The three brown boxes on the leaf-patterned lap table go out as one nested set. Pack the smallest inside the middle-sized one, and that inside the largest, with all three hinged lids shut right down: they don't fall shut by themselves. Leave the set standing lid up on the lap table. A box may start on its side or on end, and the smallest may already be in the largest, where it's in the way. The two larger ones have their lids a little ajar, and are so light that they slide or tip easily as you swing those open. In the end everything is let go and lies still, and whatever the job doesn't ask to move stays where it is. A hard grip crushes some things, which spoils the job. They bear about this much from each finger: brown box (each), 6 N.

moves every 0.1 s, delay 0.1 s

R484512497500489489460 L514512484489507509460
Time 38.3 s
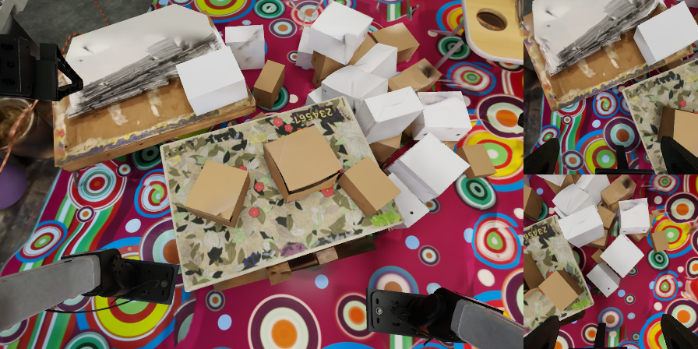C569 R598577297507588546599499488092 L419578316503589545600501492092

R468524494500477479460 L528524468478514517460
R457530490502469470460 L535532462482519528460
R459527487505468465460 L531535464492519535460
R462528487507469463460 L524534463502519540460
R465529488509471462477 L519527466511518540477
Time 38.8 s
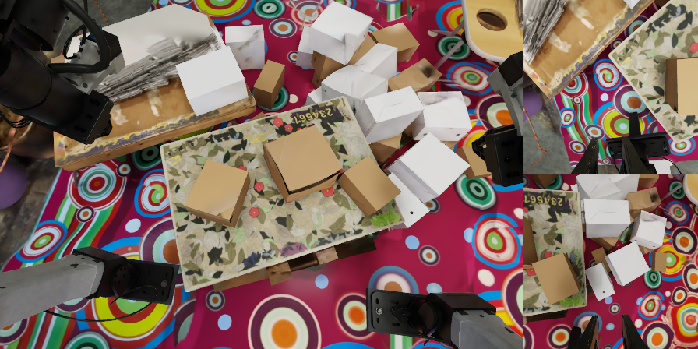C569 R577591294511583554590469531004 L437594299483596522586526455004

R465531490512472462500 L516525472521519537500
R465530491516473462500 L516524477527520533500
R463529492519475463500 L517523481530523527500
R462529493522476463500 L520521485530525522500
R460529494525477466500 L523522486531528515500
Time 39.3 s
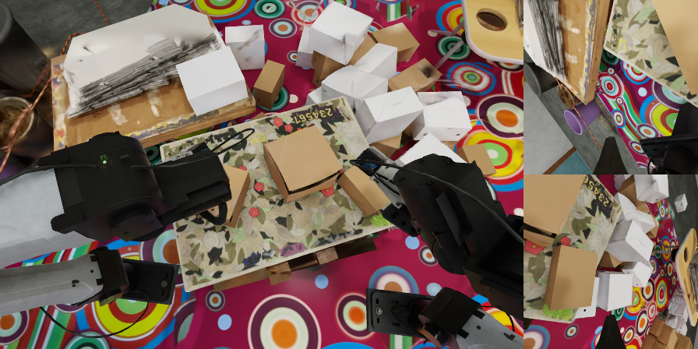C569 R553609289511565575544429555000 L447609284458573554537568437000

R459530494527478467500 L527524486533531510500
R458531493528479468500 L529524486533534502500
R457532492529480468500 L532524485532536497500
R469526495525486471500 L532523484529539493500
R482522497520491472500 L533523483526540491500
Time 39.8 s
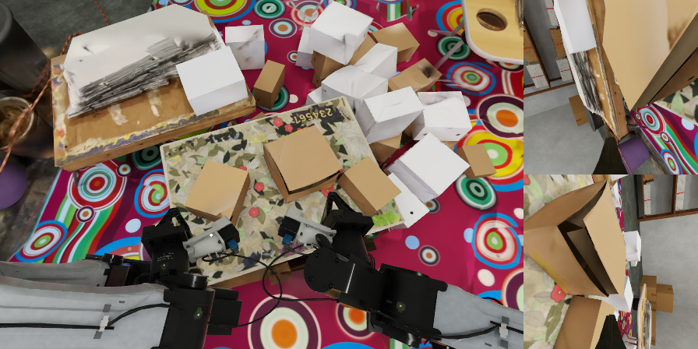C569 R528625285492531595509405531000 L457624275489541591497591459000

R496513507515497477500 L530518488522536490500
R503507514511500482500 L528513493519531491500
R507504512506501485500 L523503504515520493500
R508503507502502487500 L518495513514513496500
R505501503501501492500 L512490512512507500500
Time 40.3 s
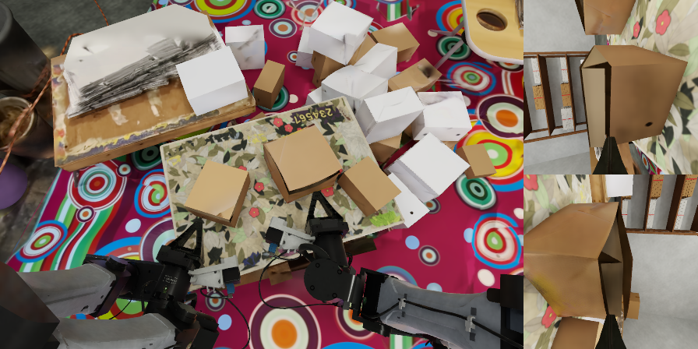C569 R526629288491517598492402517000 L466634274526523594501597476000

R503499502501501497500 L505485507511505507500
R503499502 L504489502508504506500
R503499502 L503492501505502502500
R502499502 L503493501504501500500
R501499501 L503494501502501498500
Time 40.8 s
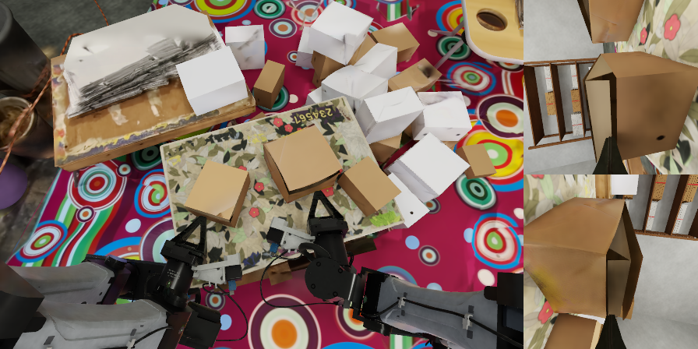C569 R526629288492517598489402516000 L467632275528517594493598484000

L503495501
L502496500
hold
hold
hold
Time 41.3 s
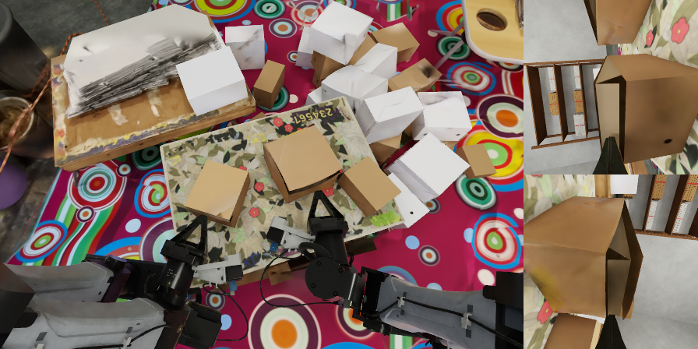C569 R526629288492517598489402516000 L467631276529515594494599486000

hold
R499499504500501502500 L502502501499500498500
R498498507500502503500 L504502502498500497500
R497497509500502503500 L504502503
R494496510500501504500 L503501504500500504500
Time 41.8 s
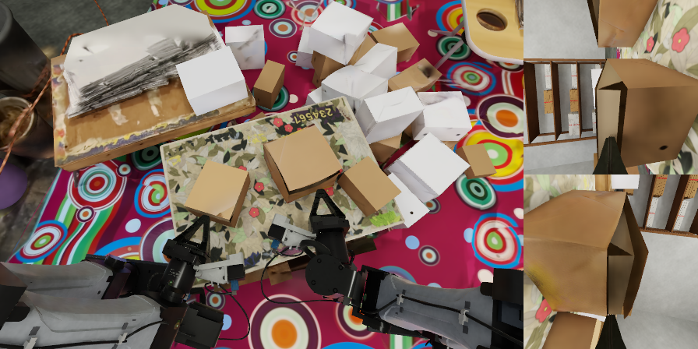C569 R528629290495517598489402517000 L469631276530516594502598482000

R491495512500500504500 L501501506501500506500
R490496512500499504500 L500501507501501507500
R489496511500497503500 L499501507502501509500
R488497511500496502500 L498502507503501512500
R488497509499496501500 L498503505503502511500
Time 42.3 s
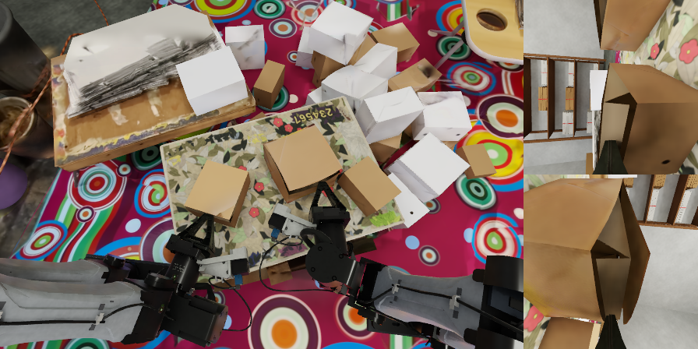C569 R529629294498516599492402516000 L470631278529516594505598481000

R488498509499496501500 L498503503502502510500
R488497509499496502500 L498503501502502509500
R488497508500496501500 L499503500500501506500
R487497506500496502500 L499503500500501504500
R488497503500496501500 L500503500
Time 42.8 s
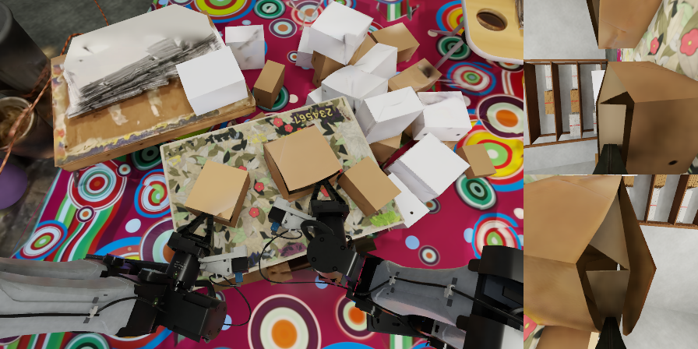C569 R528629296498517599492402517000 L470631279529516594498599484000

R489497503500496501500 L500503500
R489497503500496502500 L500502500
R489497502500496502500 L500502500
R491497502500497501500
R494498501
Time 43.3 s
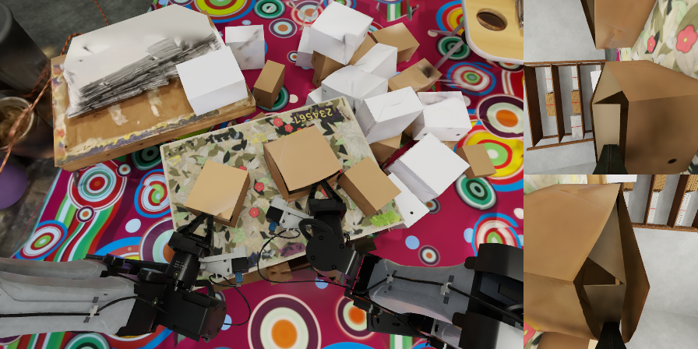C569 R526628297496517598492402517000 L470632279529517594495599484000

R497499500
hold
hold
hold
R499500501493500498530 L500499502493500502530
R499499503486500495530 L501499504486500504530
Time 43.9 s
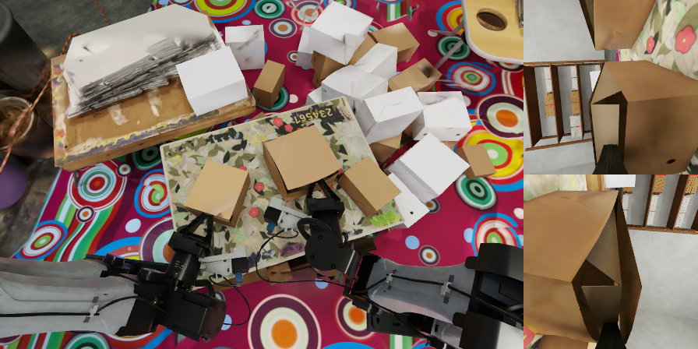C569 R526629297496519598488402519010 L470632279529519594495598482011

R498494504483500498519 L504499504480501504518
R499503503480498499500 L509504501475503507500
R498503504480499501500 L513504498474505507500
R497502504480499501500 L515503497473505506500
R496501502487499504500 L515501495480506504500
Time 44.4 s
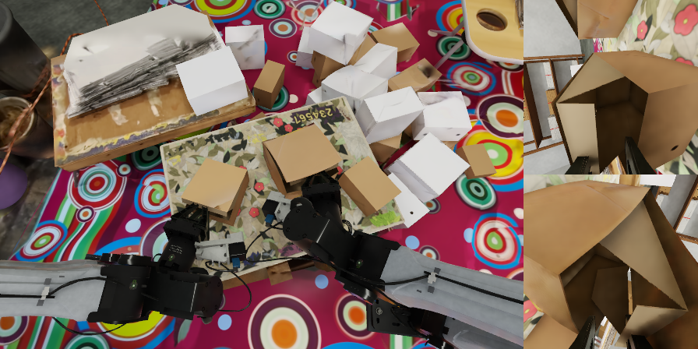C569 R526628299502545589475414544028 L467631283522543587490590458028

R495500500493499506500 L514500493487506501500
R496500498497500505500 L512500493493505500500
R498499498499500504500 L509499494495503500500
R499499499499500504500 L508498495496503500500
R499499499499500503500 L508498496496502500500
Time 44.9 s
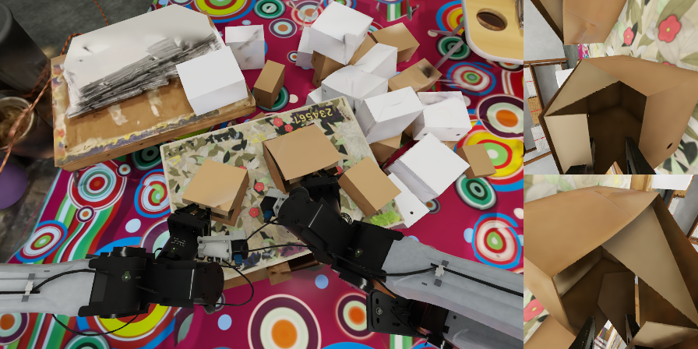C569 R525628300500550587477416549028 L469632282524551582487586450028

L507498497497502500500
L504498498
L502498500
R502499500 L501498501
R502499500 L500498501
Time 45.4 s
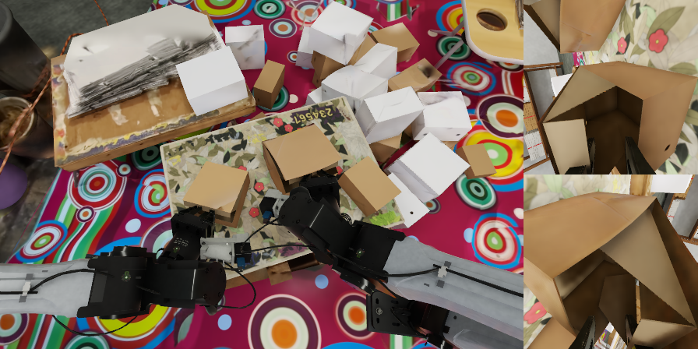C569 R524628299498551586479416550028 L471632281526554580486584448028

R502499500 L500498501
R502499500 L500498501
R502499500 L500498501
R502499500 L500498501
hold
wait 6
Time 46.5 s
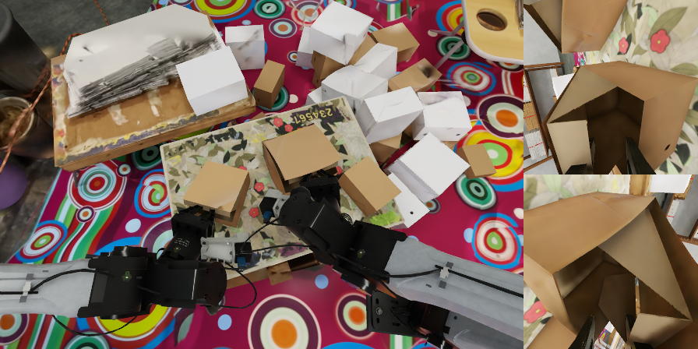C569 R524628299498551586479416550028 L471632281526554580486584448028

hold
hold
R498496505494496501540 L501496506495500501540
R495492511488491502540 L503491511490500503540
R490494513482486502540 L504494512484502505540
